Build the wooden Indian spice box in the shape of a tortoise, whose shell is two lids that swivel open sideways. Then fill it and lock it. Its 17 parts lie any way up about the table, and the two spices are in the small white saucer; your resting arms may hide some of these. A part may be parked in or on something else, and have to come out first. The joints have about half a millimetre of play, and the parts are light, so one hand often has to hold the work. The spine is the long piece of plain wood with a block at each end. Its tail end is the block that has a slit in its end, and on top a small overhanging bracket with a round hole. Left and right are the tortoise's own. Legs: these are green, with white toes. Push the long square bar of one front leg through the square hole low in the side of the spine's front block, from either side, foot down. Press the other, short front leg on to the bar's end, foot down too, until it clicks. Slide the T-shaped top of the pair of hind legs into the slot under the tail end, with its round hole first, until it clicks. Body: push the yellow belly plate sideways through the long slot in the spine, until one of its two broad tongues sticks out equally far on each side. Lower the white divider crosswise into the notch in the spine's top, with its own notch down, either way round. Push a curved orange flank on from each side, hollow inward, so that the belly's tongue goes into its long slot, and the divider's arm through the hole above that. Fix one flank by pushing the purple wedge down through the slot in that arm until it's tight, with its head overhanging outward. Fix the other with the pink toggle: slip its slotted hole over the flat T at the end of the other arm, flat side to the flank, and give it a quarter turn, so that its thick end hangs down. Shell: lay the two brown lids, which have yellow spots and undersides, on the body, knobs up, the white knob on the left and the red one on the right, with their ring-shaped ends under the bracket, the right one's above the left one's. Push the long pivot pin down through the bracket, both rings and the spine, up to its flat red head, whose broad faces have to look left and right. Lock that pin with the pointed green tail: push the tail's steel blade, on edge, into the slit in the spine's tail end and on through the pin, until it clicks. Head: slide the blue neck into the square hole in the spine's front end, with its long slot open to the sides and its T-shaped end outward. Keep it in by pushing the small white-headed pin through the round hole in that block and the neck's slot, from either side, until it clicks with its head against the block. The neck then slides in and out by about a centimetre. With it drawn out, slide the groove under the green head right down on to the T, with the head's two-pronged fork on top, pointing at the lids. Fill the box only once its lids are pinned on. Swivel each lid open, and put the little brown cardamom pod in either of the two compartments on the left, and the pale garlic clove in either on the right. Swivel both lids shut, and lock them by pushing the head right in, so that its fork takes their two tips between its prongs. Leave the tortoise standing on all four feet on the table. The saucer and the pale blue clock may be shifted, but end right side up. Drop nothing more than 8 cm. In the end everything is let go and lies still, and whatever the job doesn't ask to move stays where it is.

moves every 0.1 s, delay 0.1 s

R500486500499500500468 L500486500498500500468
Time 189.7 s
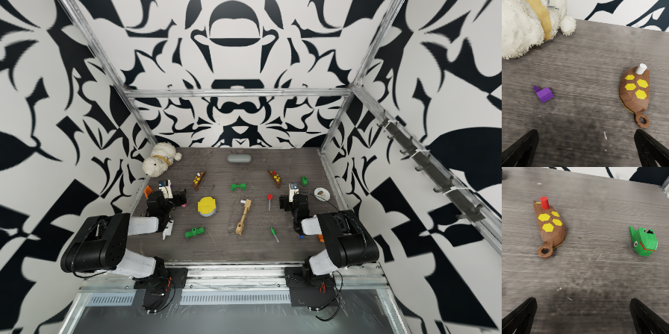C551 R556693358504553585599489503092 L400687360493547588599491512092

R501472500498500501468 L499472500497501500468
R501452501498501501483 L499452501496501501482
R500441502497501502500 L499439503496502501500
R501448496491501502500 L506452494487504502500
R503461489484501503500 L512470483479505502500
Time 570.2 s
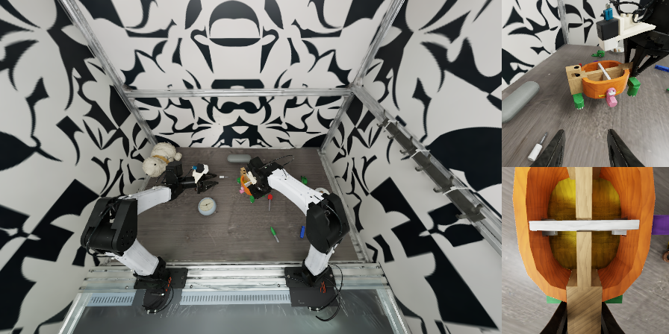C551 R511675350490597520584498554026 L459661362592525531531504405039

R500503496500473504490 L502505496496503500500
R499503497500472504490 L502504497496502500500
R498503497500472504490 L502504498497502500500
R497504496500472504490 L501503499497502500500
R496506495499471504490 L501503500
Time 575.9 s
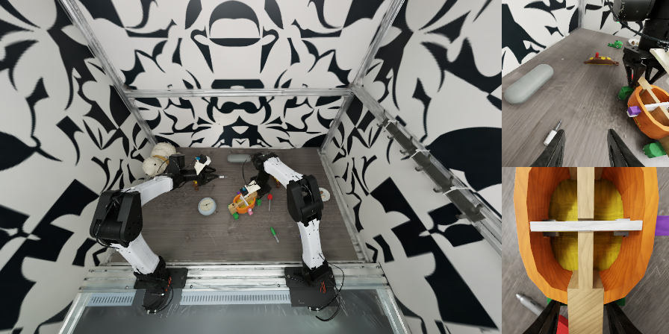C551 R508688355479597485444500583046 L455665376583541538545491411039

L478528520478481513500
L477528518478481513500
L475528515478481514500
L473528513478481514500
L471527509479481515500
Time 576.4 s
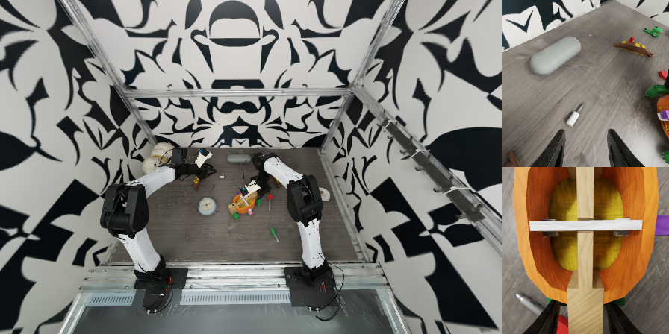C551 R508688355479597485444500583046 L449671386567560544564482425039

L470527507479481515500
L468526504479481516500
L466526502479481516500
L465525499480481517500
L463524496480481517500
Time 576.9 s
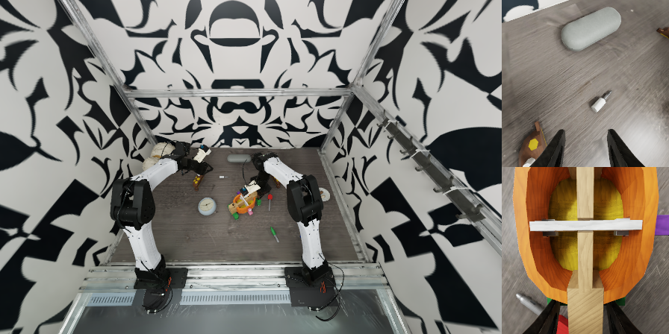C551 R508688355479597485444500583046 L441676392547577543580482443039

L462522493480481518500
L461520491481481518500
L469516489484486514500
L470515487485487513500
L472513487486488512500
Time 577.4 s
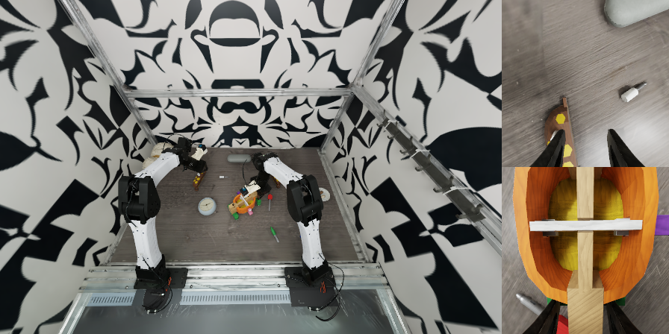C551 R508688355479597485444500583046 L433679393528588537590488459039

L473512488488489512500
L476511488489491511500
L479512488490492509500
L481513489491493508500
L482514490491493508500
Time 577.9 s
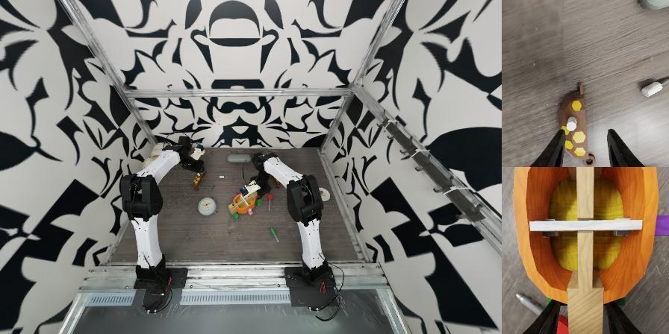C551 R508688355479597485444500583046 L427682392515594532595495468039

L483513491492493508500
L484512492493494507500
L486510491494495506500
L489507492495496504500
L490506492495497504500
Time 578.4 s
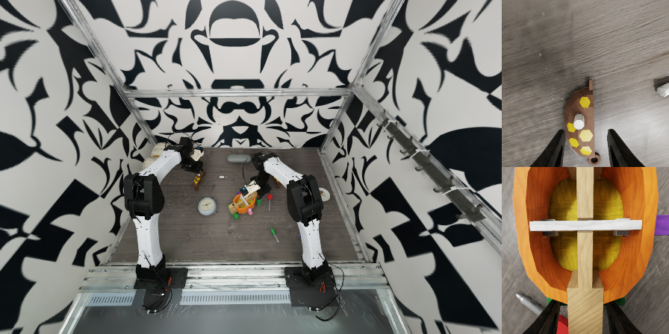C551 R508688355479597485444500583046 L424684392510595529596498472039

L491505493495497503500
L491505493495497503500
L492506492495497503500
L492506492496498502500
L495504494497499502500
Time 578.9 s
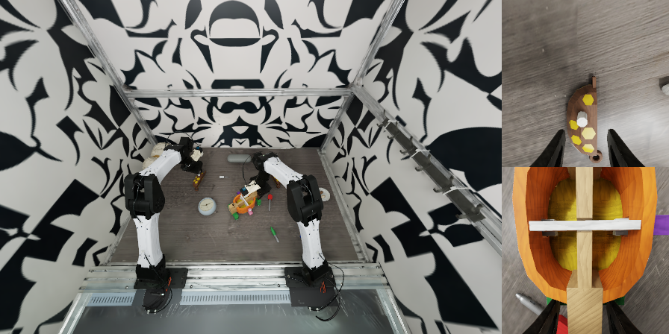C551 R508688355479597485444500583046 L423685391508596526597499474039

L497503496
L499503497
L501502499
L501502499
hold
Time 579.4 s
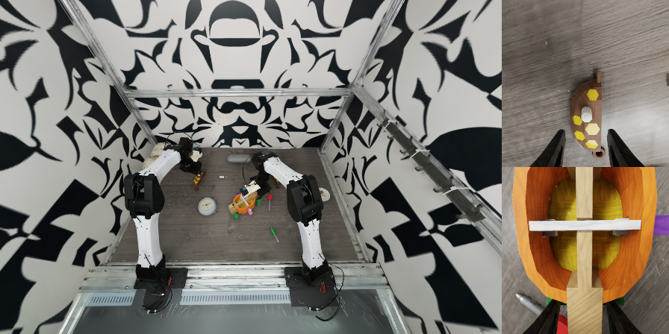C551 R508688355479597485444500583046 L422685390506597525597500475039

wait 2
L502505501
L502510503
L502510503
L503512504
L504510504
L505509505
